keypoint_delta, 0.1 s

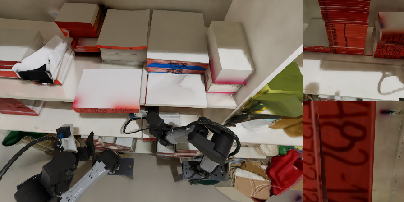R 1 717 414, -14 9 99, -4 -100 8, 33. L -261 592 178, -3 42 91, 100 -1 4, 83. Camera 887, 1 87 48, 100 -1 0

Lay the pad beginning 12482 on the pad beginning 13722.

R500497500498462503502528497 L500500500504500500496500500
